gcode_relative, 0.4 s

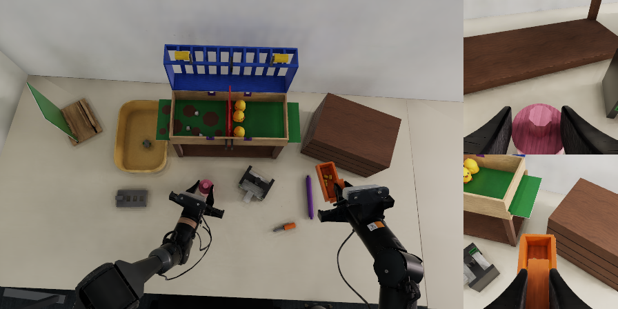R 334 -278 297, 74 19 -64, 25 -97 0, 16. L 357 55 76, 86 -25 -45, -28 -96 -1, 37. Camera 195 -3 1002, 28 -2 -96, 5 -100 3

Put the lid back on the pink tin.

T1 G91 G1 X0.0 Y0.0 Z0.0 A0.0 B0.0 C0.0 S0.0
T2 G91 G1 X-7.9 Y2.3 Z6.2 A0.2 B0.2 C0.0 S40.1
